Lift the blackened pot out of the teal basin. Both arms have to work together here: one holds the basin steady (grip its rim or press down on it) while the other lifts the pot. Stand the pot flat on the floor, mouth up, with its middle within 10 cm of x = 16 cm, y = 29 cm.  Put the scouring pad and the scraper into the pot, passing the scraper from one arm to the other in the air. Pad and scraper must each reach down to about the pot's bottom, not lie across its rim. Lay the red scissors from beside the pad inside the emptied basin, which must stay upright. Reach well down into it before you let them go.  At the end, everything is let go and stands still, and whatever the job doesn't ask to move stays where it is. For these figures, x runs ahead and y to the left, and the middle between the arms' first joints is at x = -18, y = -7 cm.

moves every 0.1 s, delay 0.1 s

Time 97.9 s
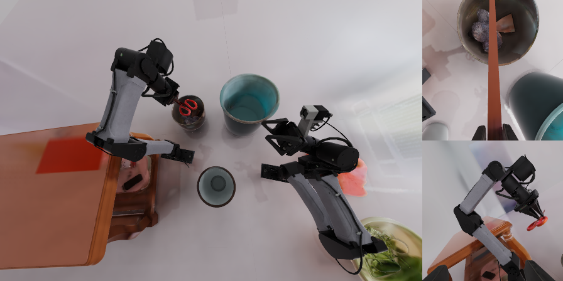C572 R535588285409467525507548587065 L450616337499597525562481576015

L539489524507502497490
L541490524507502496490
L544490524507502495490
L548490525507503494490
L550491526507503494490
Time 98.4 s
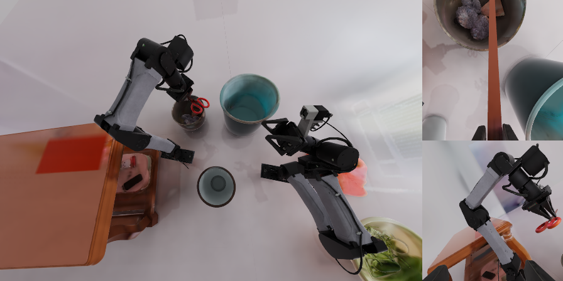C572 R535588285409467525507548587065 L465616340502597522568483571015

L551492525507503493490
L552492526508503492490
L554493525508503492490
L554493525507503492490
L555495525507504492490
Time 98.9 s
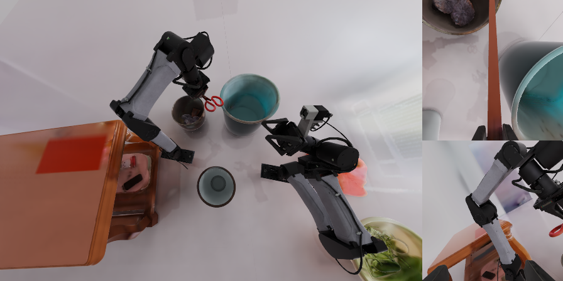C572 R535588285409467525507548587065 L482618343506598520574482565015

L555497525507504492490
L555499523507504492490
L556500523507504491490
L556502523507503491490
L555502524507503491490
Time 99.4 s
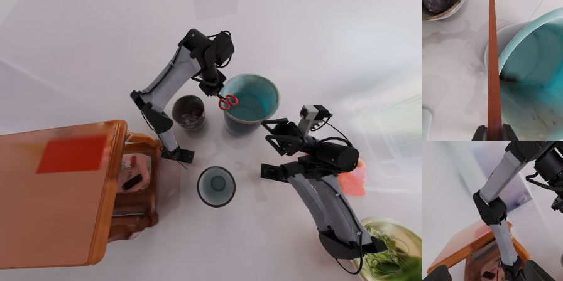C572 R535588285409467525507548587065 L499621346511598517579481558015

L555505524507503492490
L555508524507504492490
L554510523507504492490
L553514524507504492490
L553516525508504493490
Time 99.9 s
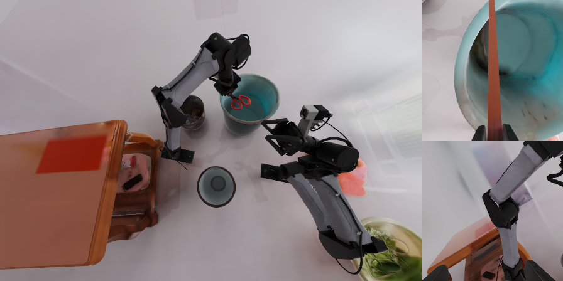C572 R535588285409467525507548587065 L514628350515598515582479553015

L552517525508505493490
L550521525508505493490
L547524525508505494490
L544526525508505494490
L543528527509505495490
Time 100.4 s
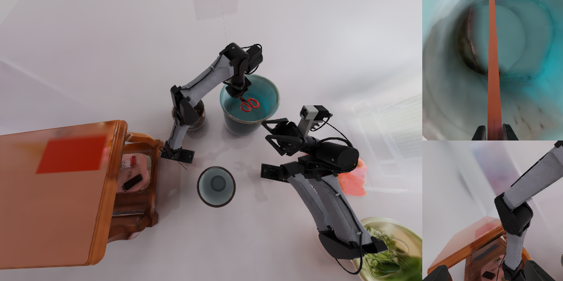C572 R535588285409467525507548587065 L527640354516598514584480550015

L540531526509505496490
L538531527510505496490
L533534527510504497490
L530535528511504497490
L527537528511503499490
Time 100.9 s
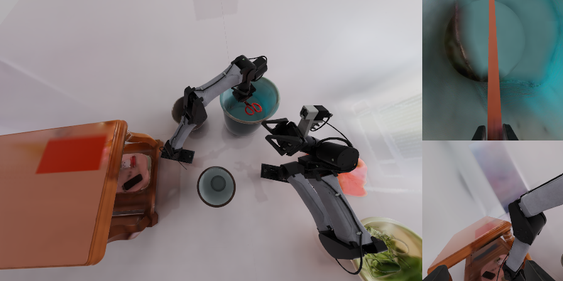C572 R535588285409467525507548587065 L535654358515598513587480545015

L522543527511503501490
L519549526511502502490
L518549525511502503490
L517548524511501502490
L517549522511502502490
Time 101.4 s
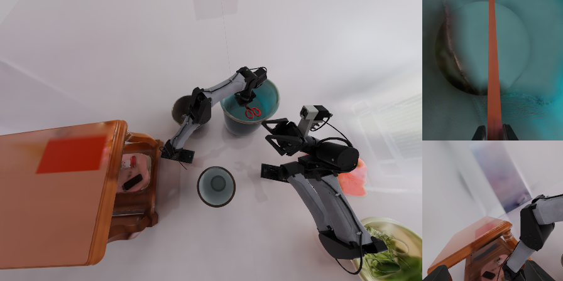C572 R535588285409467525507548587065 L538671361511598514589484543015

L515548520511502502490
L514549518511502503490
L514551517511502503490
L512552515511501503490
L510552514511501503490
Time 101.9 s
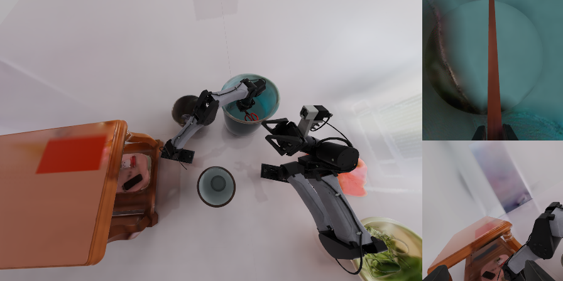C572 R535588285409467525507548587065 L539689362506599516590488541015

L509552514510501502490
L509551514510501502490
L508551513509501501490
L506549512509501501490
L505543511509501501490
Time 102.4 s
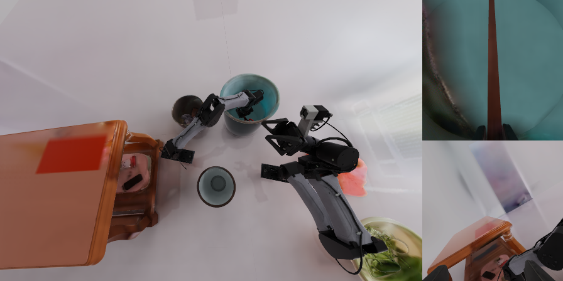C572 R535588285409467525507548587065 L540706361502599516591491540015

L506536512509501501490
L506526513509501500490
L506523513509501500490
L506520513509501500490
L505521512508501501490
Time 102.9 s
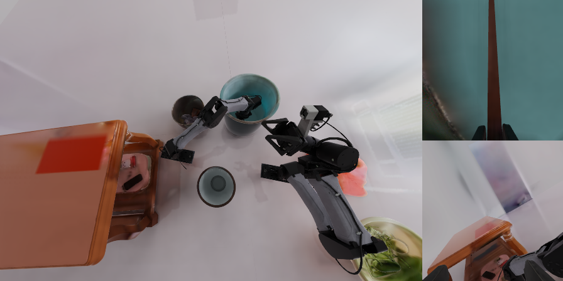C572 R535588285409467525507548587065 L539714361502599517592492539015

L503522511507501501490
L503520511507501501490
L505516512508501500490
L506514513508501500490
L505515512508501500490
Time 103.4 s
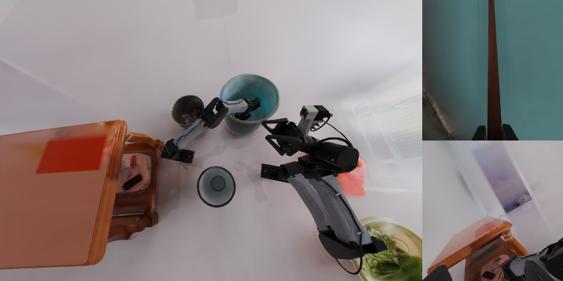C572 R535588285409467525507548587065 L538719360500599516592494539015

L505513512508501500490
L506510513508501499490
L507508513508501499490
L506508513508501500490
L506508513508501500526
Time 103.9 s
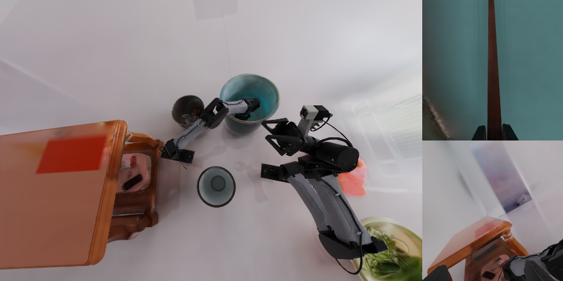C572 R535588285409467525507548587065 L538720360499599516592494539015

L506508513508501500526
L506506511507501500520
L506502509506500499500
L505498507504500499500
L503497504
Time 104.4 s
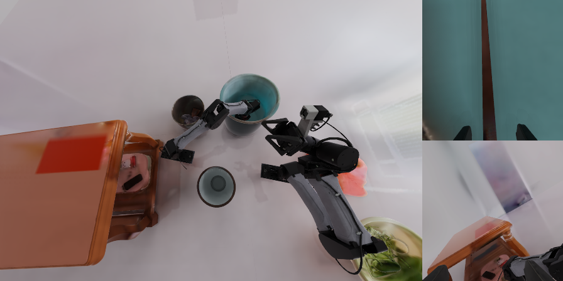C572 R535588285409467525507548587065 L539723362499598521592492538040

L501498502
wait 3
L497491499
L495481498498500502500
L494468495498500503500
L493456491498500504500
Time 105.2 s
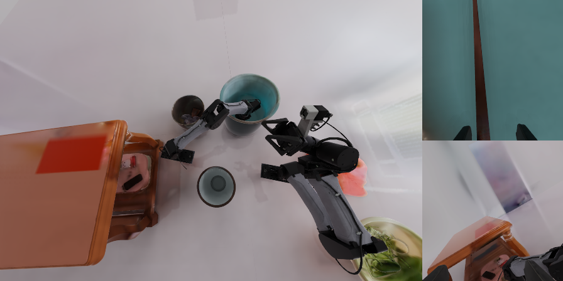C572 R535588285409467525507548587065 L539723362498598522592493538040

L496442490
L501430490
L501426492
L498429492
L492435492
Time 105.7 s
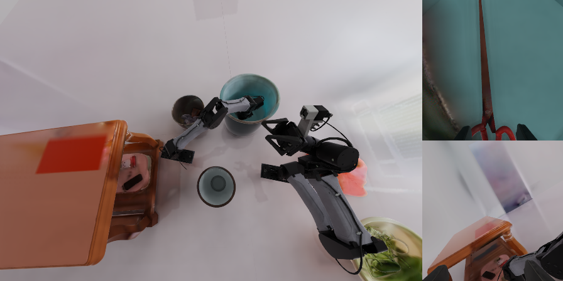C572 R535588285409467525507548587065 L540707360498598522593494536040

L489437492
L490435493
L492430494501498499500
L492427495501498498500
L491427494501498497500
